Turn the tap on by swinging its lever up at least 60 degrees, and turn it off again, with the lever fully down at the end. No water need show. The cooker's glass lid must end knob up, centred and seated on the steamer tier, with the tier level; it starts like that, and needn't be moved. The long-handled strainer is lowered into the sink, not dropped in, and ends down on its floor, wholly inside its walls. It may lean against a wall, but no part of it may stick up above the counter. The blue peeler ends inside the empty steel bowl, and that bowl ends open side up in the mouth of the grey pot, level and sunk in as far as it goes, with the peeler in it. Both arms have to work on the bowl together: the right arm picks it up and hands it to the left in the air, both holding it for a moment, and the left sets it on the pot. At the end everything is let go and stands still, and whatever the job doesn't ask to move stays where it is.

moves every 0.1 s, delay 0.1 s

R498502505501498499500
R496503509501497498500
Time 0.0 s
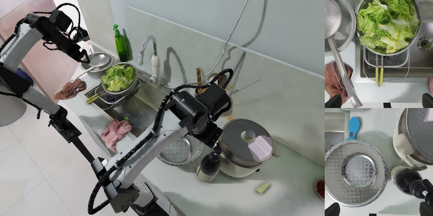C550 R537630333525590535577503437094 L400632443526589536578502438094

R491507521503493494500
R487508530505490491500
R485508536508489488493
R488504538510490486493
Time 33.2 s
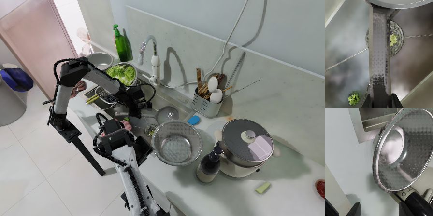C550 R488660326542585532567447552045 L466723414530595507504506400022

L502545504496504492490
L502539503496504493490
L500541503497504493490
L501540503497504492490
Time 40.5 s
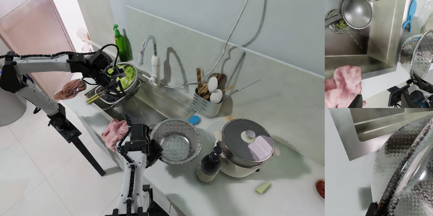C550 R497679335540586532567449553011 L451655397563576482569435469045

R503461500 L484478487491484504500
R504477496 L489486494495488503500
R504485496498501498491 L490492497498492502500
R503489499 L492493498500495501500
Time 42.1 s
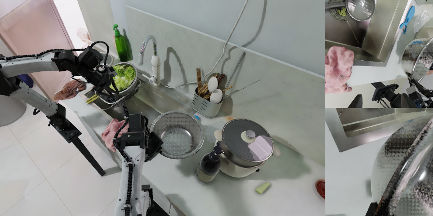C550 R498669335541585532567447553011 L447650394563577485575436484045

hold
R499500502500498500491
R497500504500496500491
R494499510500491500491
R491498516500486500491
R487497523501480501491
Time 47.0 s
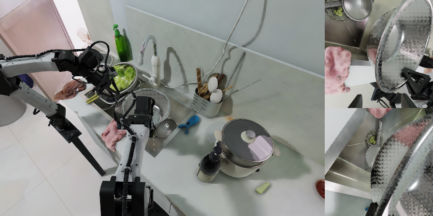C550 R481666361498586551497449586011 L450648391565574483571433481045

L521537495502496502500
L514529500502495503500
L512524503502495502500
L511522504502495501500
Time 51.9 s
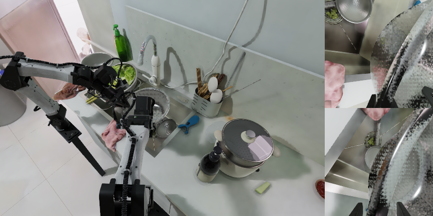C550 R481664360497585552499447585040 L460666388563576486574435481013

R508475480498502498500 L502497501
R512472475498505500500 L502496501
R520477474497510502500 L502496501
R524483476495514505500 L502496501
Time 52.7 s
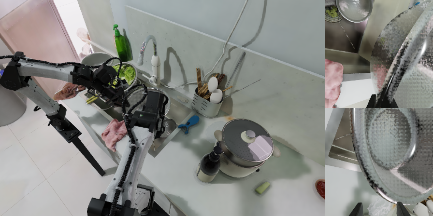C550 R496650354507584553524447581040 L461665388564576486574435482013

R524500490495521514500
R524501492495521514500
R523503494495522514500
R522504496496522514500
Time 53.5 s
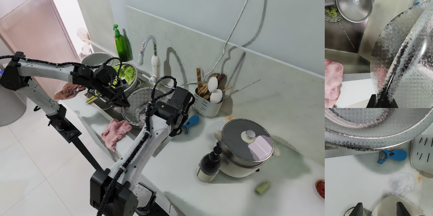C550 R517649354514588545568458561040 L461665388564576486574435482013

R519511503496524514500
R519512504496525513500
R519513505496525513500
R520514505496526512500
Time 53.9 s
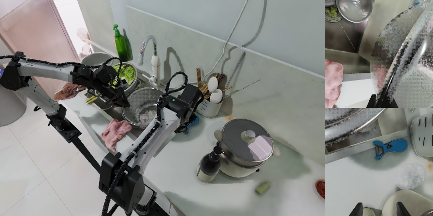C550 R525652358513591540586469541040 L461665388564576487574435482013

R521515506495527511500
R521515506495527510500
R520516508495527510500
R520517508495528510500
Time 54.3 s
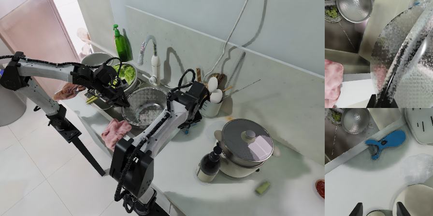C550 R531656362513593536595478523040 L461665388564576487574435482013

R518519509495528509500
R517520510494528509500
R515521511494528509500
R513521513494528509500
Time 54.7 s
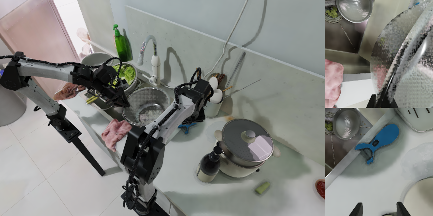C550 R538661368513595530599488495040 L461665388564576487574435482013

R508523512494528509500
R506524512494528509500
R501525513493528508500
R499525514493527508500
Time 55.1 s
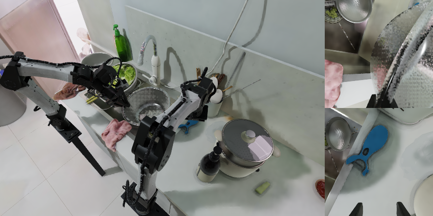C550 R542666374513596526596495472040 L461665388564576487574435482013

R496526514493527508500
R495527513492528508500
R493526512492526507505
R492524509492524507505
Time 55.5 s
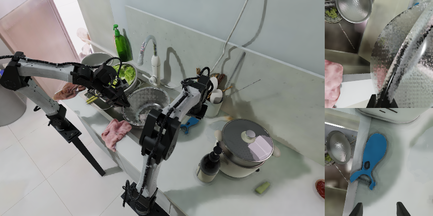C550 R543672381512597521586501449042 L461665388564576487574435482013

R491522505493520506500
R493517499493515504500
R493515498493512503500
R493514499493510503500
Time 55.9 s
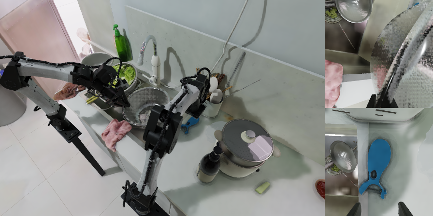C550 R542676384511598519576504436044 L461665388564576487574435482013

R493515500492509503500
R492517499492508503500
R492517496492507503500
R492516495492507502500
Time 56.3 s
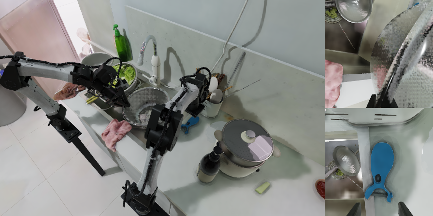C550 R542677387510598518571506430044 L461665388564576487574435482013

R493515496492507502500
R494514495492505502500
R494513494492503502500
R494512491492501501500
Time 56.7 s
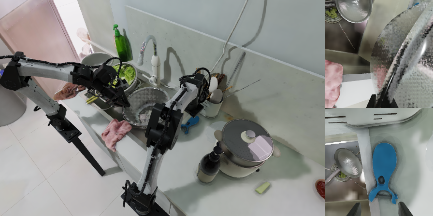C550 R541678388510598518567506426044 L461665388564576487574435482013

R495511491492500501500
R494511491492500501500
R494511491492500501500
R495510492493500501500
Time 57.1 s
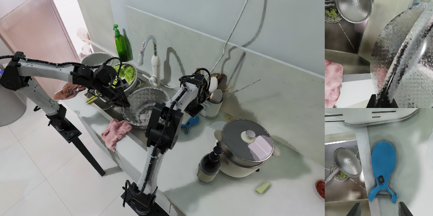C550 R541680387510598515567505426044 L461665388564576487574435482013

R497506494495500500500
R499502497
hold
hold
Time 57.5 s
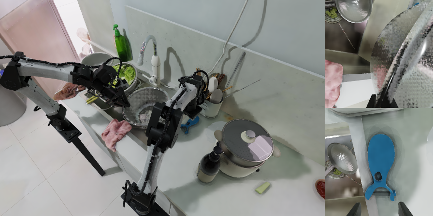C550 R540681386510599510567501425044 L461665388564576487574435482013

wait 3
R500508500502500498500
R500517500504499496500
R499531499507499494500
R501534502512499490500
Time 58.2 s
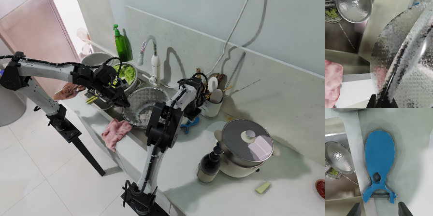C550 R538690383509599506567499426044 L461665388564576487574435482013

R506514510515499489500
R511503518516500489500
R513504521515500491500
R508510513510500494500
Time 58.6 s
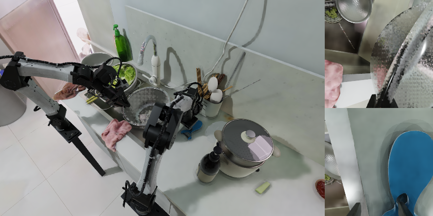C550 R538698383515598513567500426044 L461665388564576487574435482013

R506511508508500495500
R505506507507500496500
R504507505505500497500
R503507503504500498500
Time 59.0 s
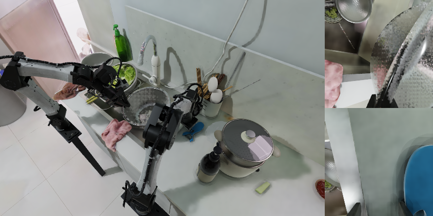C550 R539700385518597517567501426044 L461665388564576487574435482013

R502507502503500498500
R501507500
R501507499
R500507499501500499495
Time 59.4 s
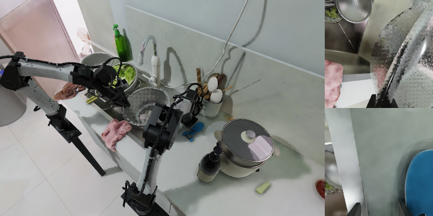C550 R539700385518597519567502426044 L461665388564576487574435482013

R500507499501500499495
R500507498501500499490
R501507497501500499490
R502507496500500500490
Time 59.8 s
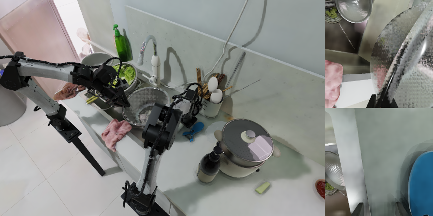C550 R539700386519596521568503427033 L461665388564576487574435482013

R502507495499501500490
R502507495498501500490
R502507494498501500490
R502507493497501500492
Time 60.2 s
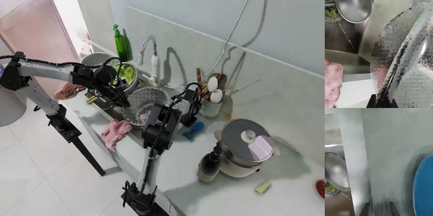C550 R538700387519596523568504427019 L461665388564576487574435482013

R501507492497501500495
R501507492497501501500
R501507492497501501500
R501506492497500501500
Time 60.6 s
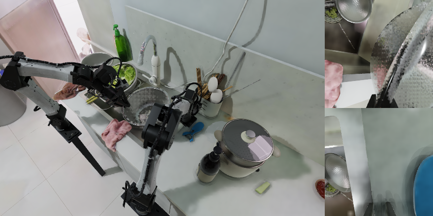C550 R538700387519596522568503427014 L461665388564576487574435482013

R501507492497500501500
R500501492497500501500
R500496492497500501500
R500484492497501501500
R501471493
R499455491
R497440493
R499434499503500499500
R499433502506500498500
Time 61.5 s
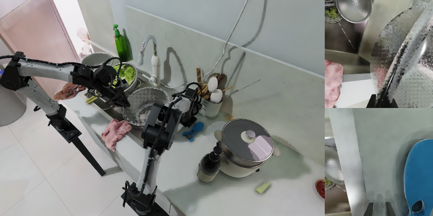C550 R538695383517597514568499427014 L461665388564576487574435482013

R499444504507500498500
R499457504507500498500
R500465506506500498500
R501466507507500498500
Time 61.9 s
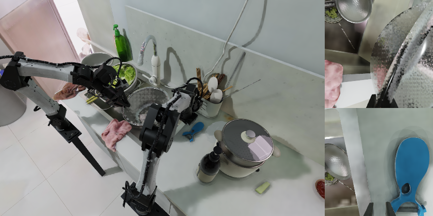C550 R537690382518597514568498426014 L461665388564576487574435482013

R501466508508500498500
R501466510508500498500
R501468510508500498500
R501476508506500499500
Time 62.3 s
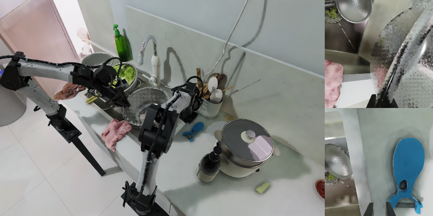C550 R538684383520596518567500426014 L461665388564576487574435482013

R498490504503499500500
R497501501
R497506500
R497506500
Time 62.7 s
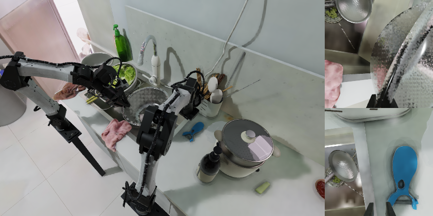C550 R538680384521596520567501426014 L461665388564576487574435482013

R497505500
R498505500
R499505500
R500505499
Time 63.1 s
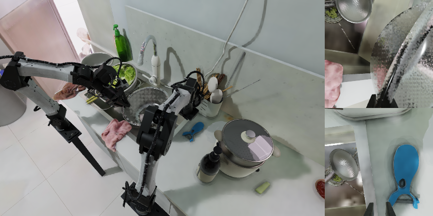C550 R538680384520596521568502426014 L461665388564576487574435482013

R500505499
R500505499
R499505499
R505509493498500502511
R510513487498500502511
R517520479497500503526
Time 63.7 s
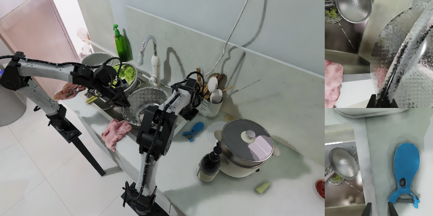C550 R538681383518596519568502426024 L461665388564576487574435482013

R523526473497500503520
R522520479498499502511
R516523489
R511528499502497499500
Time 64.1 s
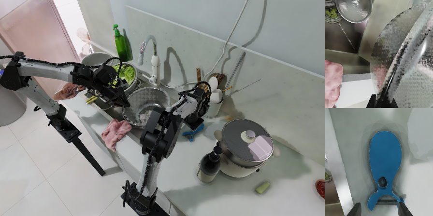C550 R544689374515598514565501424044 L461665388564576487574435482013

R506533502501497500500
R506534504
R508527505
R507521504
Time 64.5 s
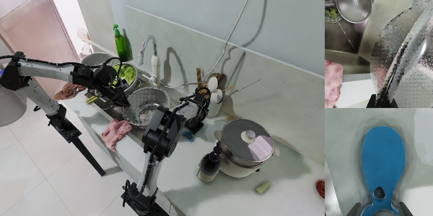C550 R543698373514598514567501426044 L461665388564576487574435482013

R507514504
R507511503
R506509502
R505508500
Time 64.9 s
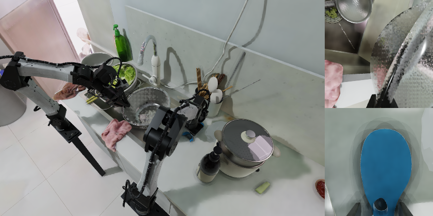C550 R544700374515598515567501426044 L461665388564576487574435482013

R504508499
R504508499
R504508499500499500495
R503507499500500500495
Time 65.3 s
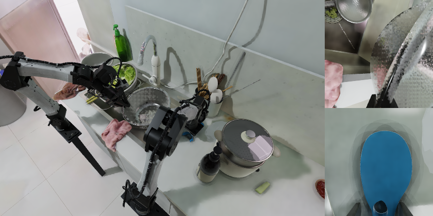C550 R544700374515598516567501426043 L461665388564576487574435482013

R502505499500500500490
R501505500500500500490
R501505500500499500490
R499505500500499500490
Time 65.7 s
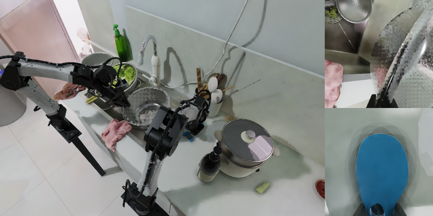C550 R545700374516597516567501426033 L461665388564576487574435482013

R499505500500499500495
R499505499500500500495
R499500500500500501495
R499495499500500501505
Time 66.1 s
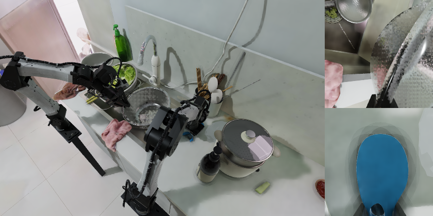C550 R545700374516597516567501426032 L461665388564576487574435482013

R499482499
R499470499
R498454498
R498440499
R498438498
R497440496502500498500
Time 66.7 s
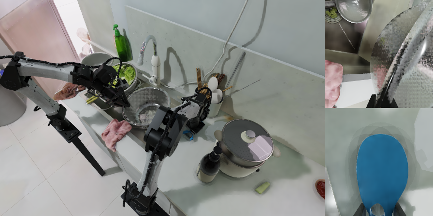C550 R545692374514598515568502426032 L461665388564576487574435482013

R496453496
R497465496
R497472497
R498473499502500498500
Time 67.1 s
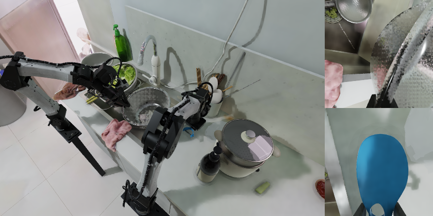C550 R544688373513598513568501426032 L461665388564576487574435482013

R500473500503500497500
R500472501503500497500
R501474502504500497500
R501481503503500498500
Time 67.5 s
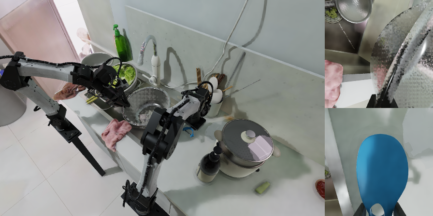C550 R544683373514598515568502426032 L461665388564576487574435482013

R499493501
R498502499
R499505499
R500505499
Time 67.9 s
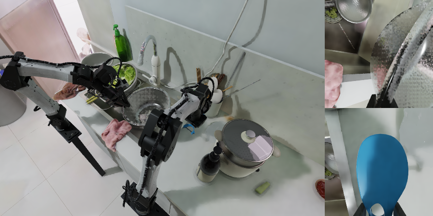C550 R544680373515597517568502426032 L461665388564576487574435482013

R500505500
R500504500
R500504500
R500504500
R500504500
R500504500
R500504499
R498497499500499500500
R496489498
R490469497502496499500
R487450496504494498500
R483429497507491497500
R479415498510489495500
